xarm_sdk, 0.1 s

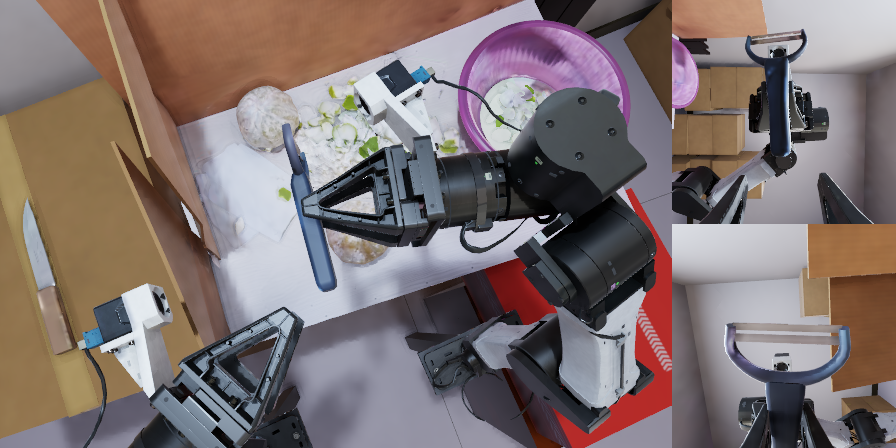R 241 -26 602, 28 96 -3, -6 -1 -100, 23. L 166 35 608, 44 -90 -1, 2 0 100, 54. Camera 151 -2 999, 18 -8 -98, -40 -92 0
right.set_servo_cartesian([240.7, -25.5, 601.6, -91.6, 3.1, -16.1])
right.set_gripper_position(211)
left.set_servo_cartesian([165.5, 34.6, 607.8, 90.8, 1.1, 25.9])
left.set_gripper_position(483)

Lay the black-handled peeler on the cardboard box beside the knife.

right.set_servo_cartesian([232.9, -25.5, 609.3, -90.5, 1.3, -15.5])
right.set_gripper_position(0)
left.set_servo_cartesian([169.6, 34.2, 609.6, 90.6, 1.0, 26.5])
left.set_gripper_position(489)
